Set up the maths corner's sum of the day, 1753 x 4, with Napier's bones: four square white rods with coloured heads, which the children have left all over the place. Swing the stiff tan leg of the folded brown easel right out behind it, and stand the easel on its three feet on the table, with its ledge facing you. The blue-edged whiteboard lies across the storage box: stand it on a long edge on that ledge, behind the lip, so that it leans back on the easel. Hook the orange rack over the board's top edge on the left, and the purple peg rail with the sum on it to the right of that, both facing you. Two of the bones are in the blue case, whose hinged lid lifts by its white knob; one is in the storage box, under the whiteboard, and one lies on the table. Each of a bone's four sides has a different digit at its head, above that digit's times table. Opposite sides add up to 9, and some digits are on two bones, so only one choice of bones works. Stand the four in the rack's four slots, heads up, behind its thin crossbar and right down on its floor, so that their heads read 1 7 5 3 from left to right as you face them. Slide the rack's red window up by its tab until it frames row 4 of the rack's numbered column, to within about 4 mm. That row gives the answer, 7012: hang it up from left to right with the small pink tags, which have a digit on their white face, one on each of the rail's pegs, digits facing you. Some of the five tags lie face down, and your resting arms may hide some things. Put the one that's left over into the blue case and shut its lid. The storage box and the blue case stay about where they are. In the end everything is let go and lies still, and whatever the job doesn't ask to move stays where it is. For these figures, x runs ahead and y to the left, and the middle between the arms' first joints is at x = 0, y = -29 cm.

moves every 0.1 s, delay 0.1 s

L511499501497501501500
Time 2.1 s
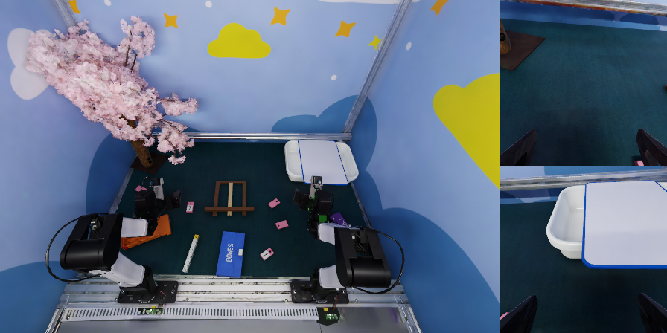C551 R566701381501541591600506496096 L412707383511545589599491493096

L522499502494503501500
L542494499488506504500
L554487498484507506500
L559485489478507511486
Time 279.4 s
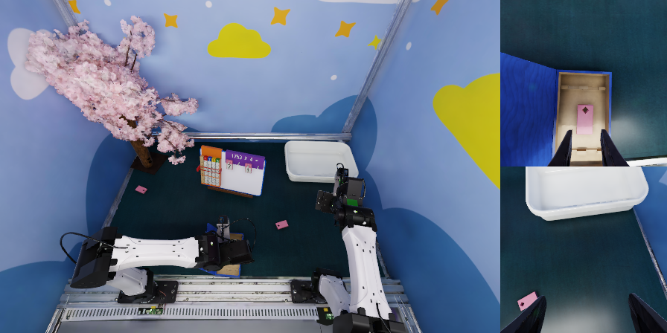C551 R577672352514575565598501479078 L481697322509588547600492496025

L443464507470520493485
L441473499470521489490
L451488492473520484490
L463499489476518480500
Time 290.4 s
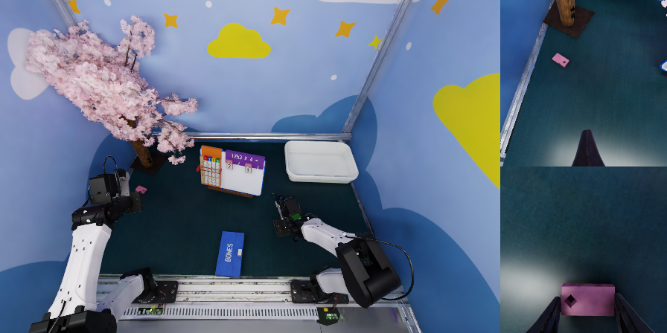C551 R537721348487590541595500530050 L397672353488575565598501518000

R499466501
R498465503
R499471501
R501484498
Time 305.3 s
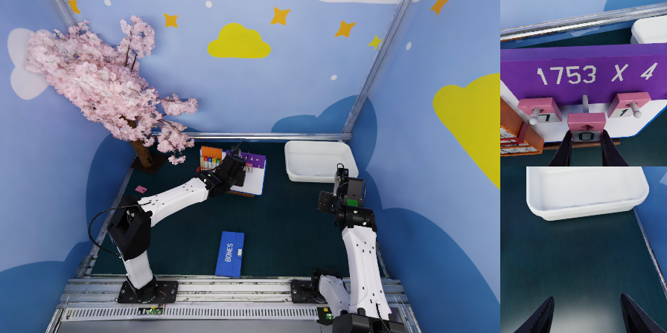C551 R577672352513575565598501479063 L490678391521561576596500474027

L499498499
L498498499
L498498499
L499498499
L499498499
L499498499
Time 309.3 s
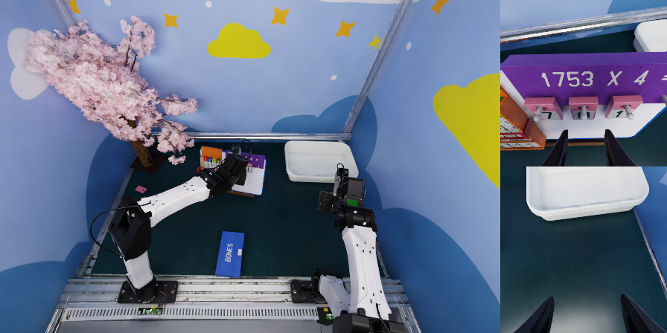C551 R577672352513575565598501479063 L490674389518561577597501477035

L443503472491497516500
L427520474486497522500
L413530477482497526507
L409532476479499528507
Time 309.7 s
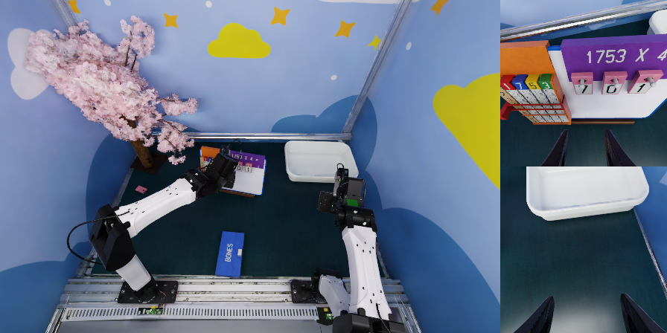C551 R577672352513575565598501479063 L475671383508567574598510481036

L412532473476501526509
L415533469473503524506
L418533464469505520509
L420532459467506517506
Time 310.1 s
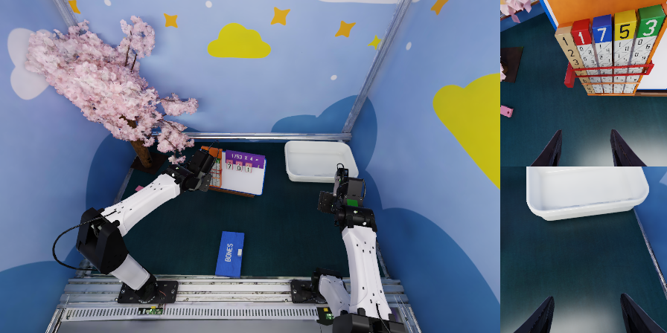C551 R577672352513575565598501479063 L447680380486579559594530482048

L423530454464507510509
L425528450462508505507
L428524448463508495512
L432522448463509488509
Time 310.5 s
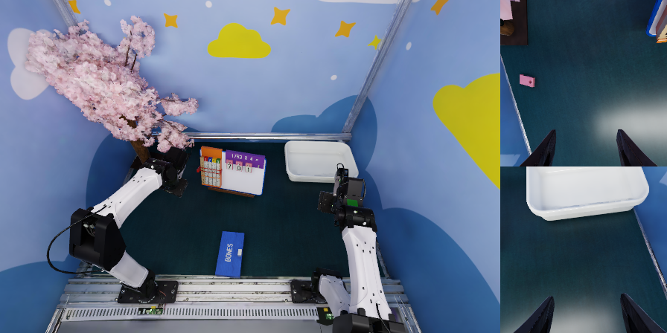C551 R577672352513575565598501479063 L419688373476591533591533475061

L440517460471510479513
L449512474480512473509
L453507496494513471508
L455504513506514471500
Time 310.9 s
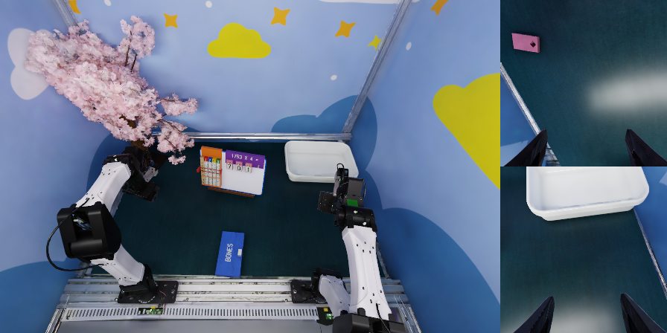C551 R577672352513575565598501479063 L392692367490599510595513471076

L457507529515515477500
L459510539521515482500
L469517545522514488500
L476521548522513492500
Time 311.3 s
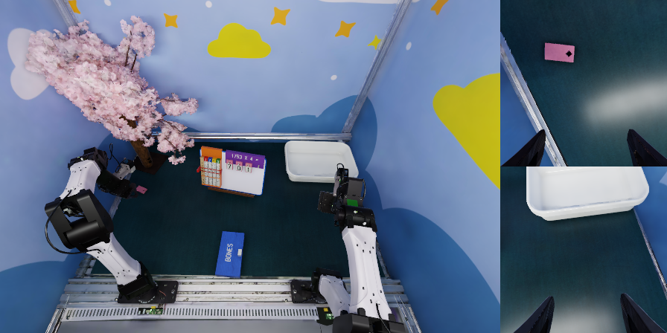C551 R577672352513575565598501479063 L371696375509597521595499468079

L490526543517511495500
L497528538514508496500
L504522527510506497500
L508517517507504496500
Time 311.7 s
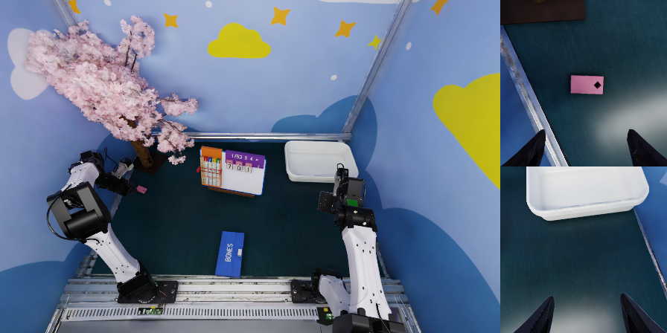C551 R577672352513575565598501479063 L364705387512593535592502461079

L512511508503504495500
L514508502501504495500
L514507499500504494500
L514505497500503494500
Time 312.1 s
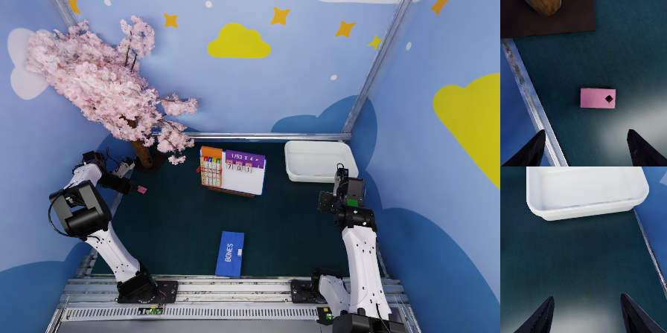C551 R577672352513575565598501479063 L363707391511591539592506461079

L514505496499503494500
L514506495499503494500
L513505495499503494500
L510504495499502496500
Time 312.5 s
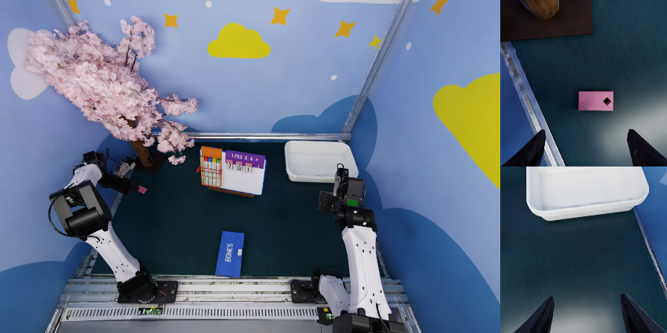C551 R577672352513575565598501479063 L365708391514591540591504460079

L507502497499502497500
L504501498
L502500499
hold
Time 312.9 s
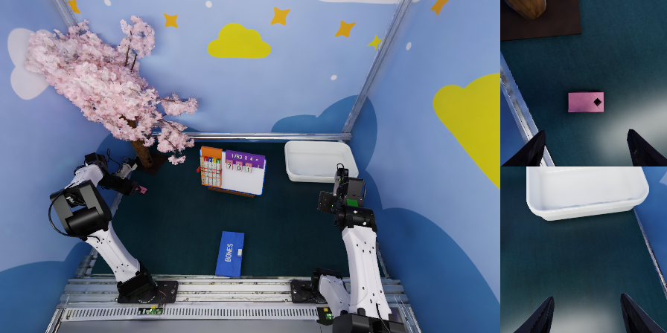C551 R577672352513575565598501479063 L367709390518591539591500458079

hold
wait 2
L498499501
L498500501
L498499501
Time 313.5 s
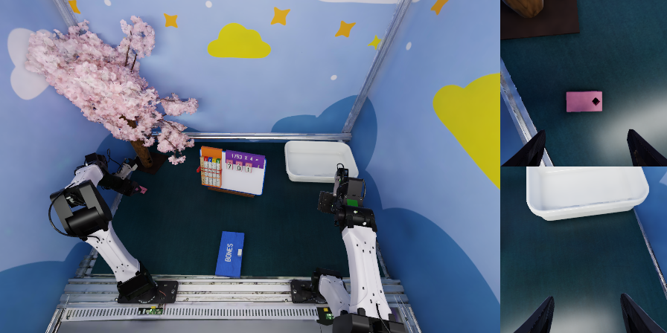C551 R577672352513575565598501479063 L367709390518591538591500457079

L498498501
L498498501
L498498501
L500508505
L503519509
L505529513
L506535514
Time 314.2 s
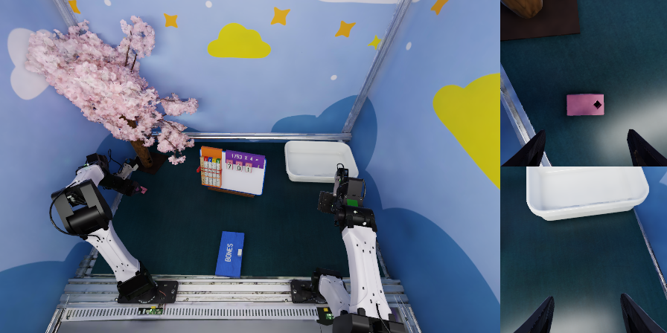C551 R577672352513575565598501479063 L367711392518591538590500457079

L505530510
L502523507
L499513504500497502500
L498507502500497502500
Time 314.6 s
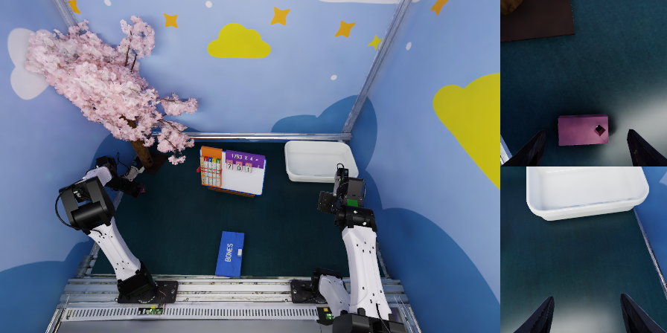C551 R577672352513575565598501479063 L370719395519591538590500456079

L499507499
L499507498
L500507497
L500507497
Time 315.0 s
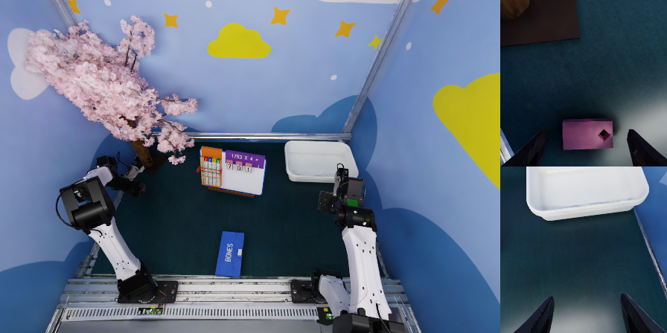C551 R577672352513575565598501479063 L369719396518590539590501456079

L500506497
L500503498
L500502499
hold
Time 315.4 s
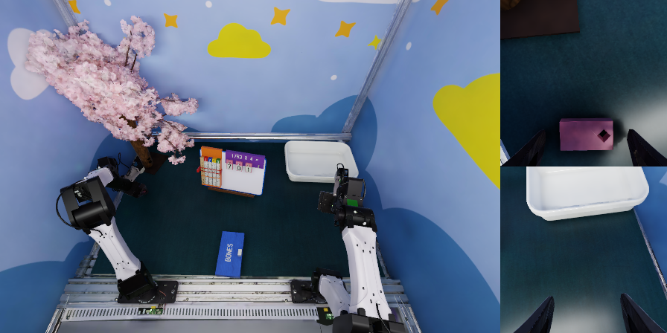C551 R577672352513575565598501479063 L369721395517591538591501458079

hold
hold
hold
L500500500500501500460
L500499500500501500460
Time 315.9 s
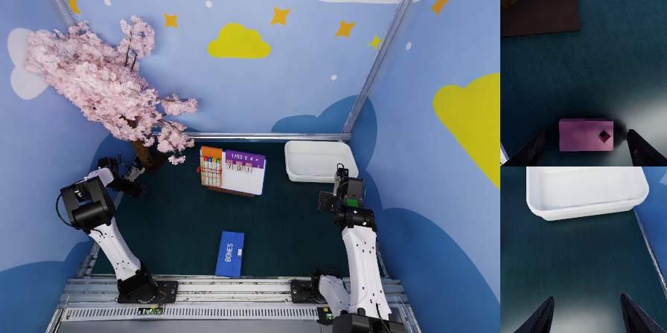C551 R577672352513575565598501479063 L369721395517591538591501458069

L500500500500501500460
L500500500500500499460
L500500500500500499460
L500500500500500499460
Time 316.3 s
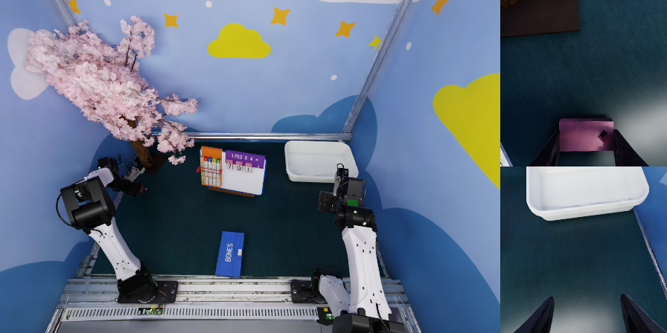C551 R577672352513575565598501479063 L369721395517591538591501458049

L500493500
L500486500
L500476500
L499466502
L499464502
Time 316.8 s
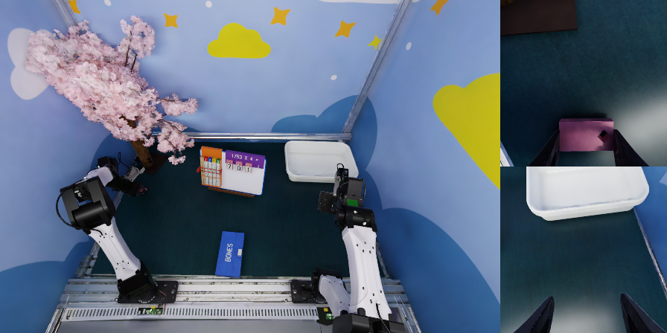C551 R577672352513575565598501479063 L369720394518592536591499458049

L499464502
L500470500503500501490
L500473500503500501490
L499475502504500502490
